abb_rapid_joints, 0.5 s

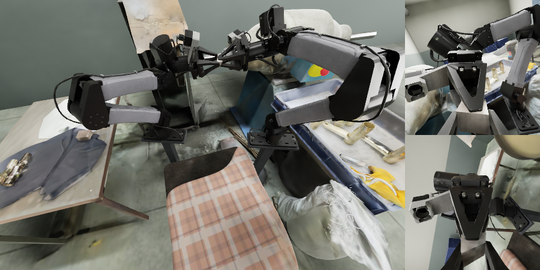R joints 26 52 49 -30 -69 41, 123 -8 315, -15 97 -18, 33 -13 -94, 26. L joints -32 39 22 32 57 8, 121 12 316, 0 -99 11, -94 -4 -32, 36. Camera -415 -9 559, 62 11 -78, 11 -99 -5
T_ROB_R: MoveAbsJ [26.4,51.7,49.4,-29.9,-69.0,41.0], vmax, fine, tool0;
T_ROB_R: g_MoveTo 26.0;
T_ROB_L: MoveAbsJ [-32.1,39.2,21.6,31.6,57.4,7.6], vmax, fine, tool0;
T_ROB_L: g_MoveTo 35.5;

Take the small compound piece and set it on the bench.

T_ROB_R: MoveAbsJ [26.4,51.6,49.4,-30.0,-68.9,40.9], vmax, fine, tool0;
T_ROB_R: g_MoveTo 50.3;
T_ROB_L: MoveAbsJ [-32.4,39.1,21.4,31.8,57.6,7.5], vmax, fine, tool0;
T_ROB_L: g_MoveTo 0.0;
